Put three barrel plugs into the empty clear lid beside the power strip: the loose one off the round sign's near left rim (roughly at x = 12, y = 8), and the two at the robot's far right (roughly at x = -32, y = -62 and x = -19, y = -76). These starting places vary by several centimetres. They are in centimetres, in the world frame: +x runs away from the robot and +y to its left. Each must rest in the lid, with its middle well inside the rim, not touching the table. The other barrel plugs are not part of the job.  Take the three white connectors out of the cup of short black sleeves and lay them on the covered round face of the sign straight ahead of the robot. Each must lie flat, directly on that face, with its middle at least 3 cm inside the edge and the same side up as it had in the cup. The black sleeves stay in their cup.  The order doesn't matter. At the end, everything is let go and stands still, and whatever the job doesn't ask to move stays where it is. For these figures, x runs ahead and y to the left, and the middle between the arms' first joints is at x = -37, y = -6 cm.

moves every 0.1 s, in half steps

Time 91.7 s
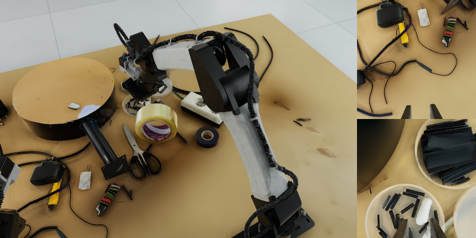C549 R472668412470591530569499573024 L434629297505586551599502486020

R501508498
R502508497
R502508497
R504510498
R504510498498498499500
R506516497497494498500
R507520495495492497500
R510522494493490496500
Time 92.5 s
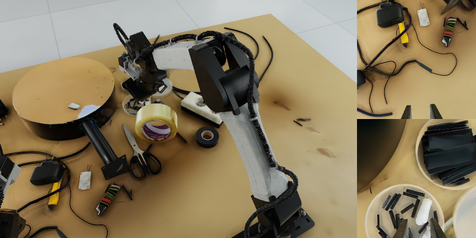C549 R472668412470591530567498574024 L434629297505586551599502486020

R512526495491490495500
R512526495491492495500
R511526493491494495500
R510528487490496497500
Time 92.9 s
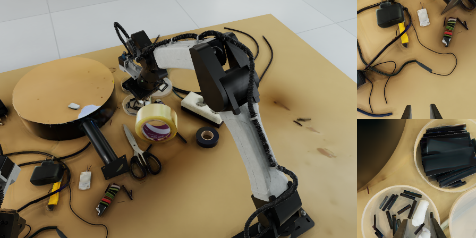C549 R473668413470590530565497576023 L434629297505586551599502486020

R510528487490496497500
R510528487489498496500
R510528487489498496500
R510526487490498497500
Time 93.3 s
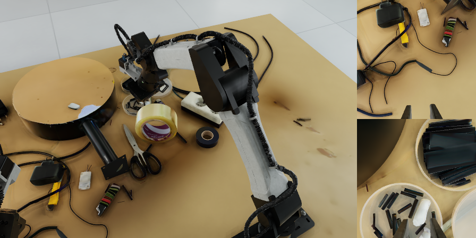C549 R473670412470592527565498576023 L434629297505586551599502486020

R507516492494498499500
R503504495
R502502497
R502502497
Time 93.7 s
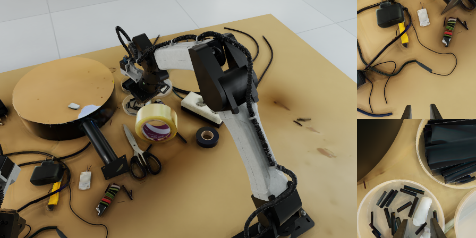C549 R474671412470592526564499577023 L434629297505586551599502486020

R502502497
R502502497
hold
R501502498
R501502498
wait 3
R501502498
R501502498
R501504498
R501504498
R502510501
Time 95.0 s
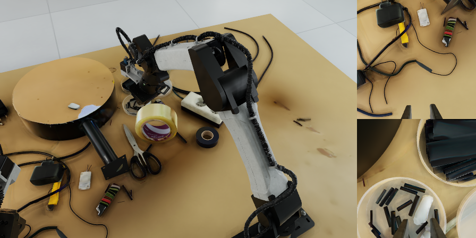C549 R474672411471592525564500577023 L434629297505586551599502486020

R501512503
R500510504
R498508508
R498508508
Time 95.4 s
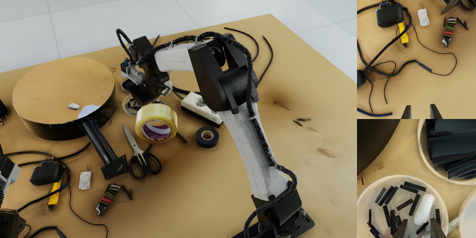C549 R474673410471592524564500577023 L434629297505586551599502486020

R499506506
R498506508
R498506508
R499506506
R499506506
R499506506
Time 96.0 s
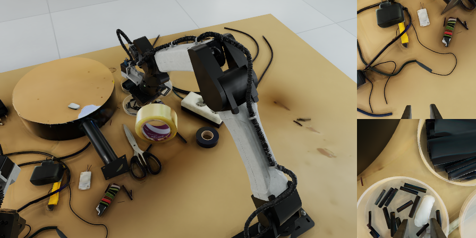C549 R474673411470592525564500577023 L434629297505586551599502486020

R500504504
R500502504
hold
hold
hold
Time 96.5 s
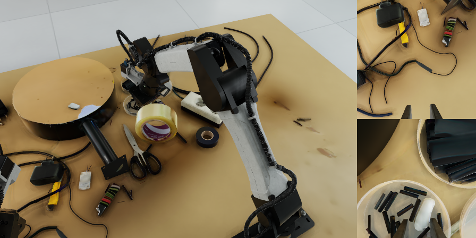C549 R474673411470592525564500577023 L434629297505586551599502486020

R501500503501502498487
R502500501501502498487
R502500501501502498491
R501502498498500499495
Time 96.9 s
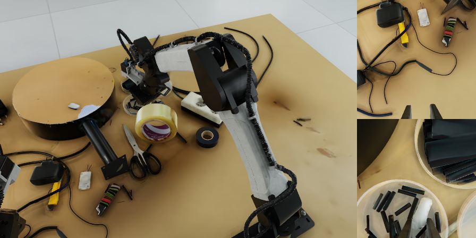C549 R474673411470592526564500577015 L434629297505586551599502486020

R499502497498500499495
R499502497498500499495
R501502498498500499504
hold
R498492499500500500500
R497482501502500501500
R495456504507500504500
R491432508511500509500
R491428508511500509500
R491426508511500509500
R491426508511500509500
R491426508511500509500
R491426508511500509500
R491426508511500509500
R491428508511500509500
R491438508511500509500
R492458507508500507500
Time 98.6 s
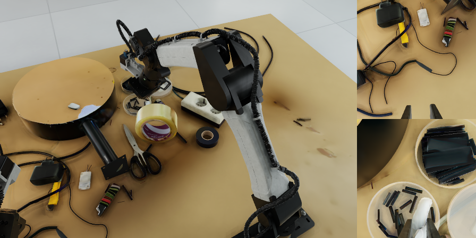C549 R474665412467590530564498577015 L434629297505586551599502486020

R495484504
R498504503
R499510502
R499510502
R499510502
R499510502
R499510502
R499508502
R497508501
R499508502
R500510500
R500510500
R500510500
R500508500
R498508499
R500508500
R500508500
